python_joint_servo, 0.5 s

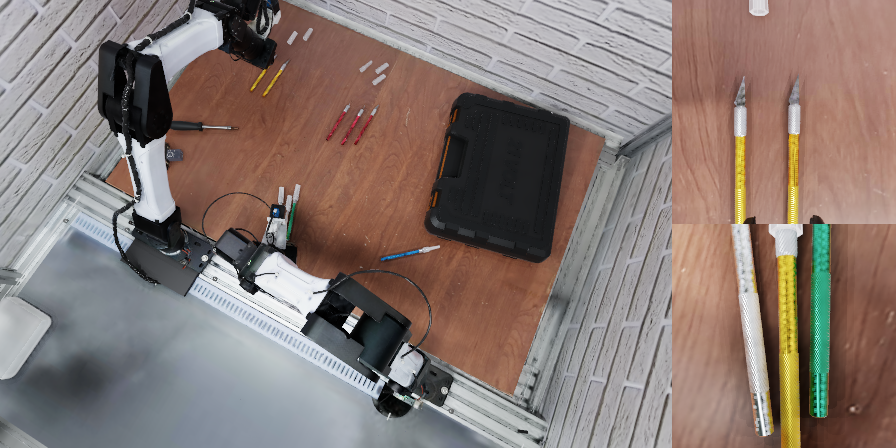R joints 84 113 68 -33 22 60, 103 72 14, 38 15 -91, 36 -93 -1, 6. L joints 4 121 97 -41 2 4, 504 335 87, 41 -1 -91, -1 -100 1, 22. Camera 11 -130 908, 23 12 -97, 47 -88 0
right.servo_j([1.463, 1.970, 1.179, -0.568, 0.384, 1.055])
right.gripper.move(0.006)
left.servo_j([0.072, 2.106, 1.689, -0.722, 0.040, 0.068])
left.gripper.move(0.022)

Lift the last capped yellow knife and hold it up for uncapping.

right.servo_j([1.460, 1.903, 1.251, -0.709, 0.393, 1.051])
right.gripper.move(0.000)
left.servo_j([0.071, 2.074, 1.652, -0.707, 0.091, 0.030])
left.gripper.move(0.050)
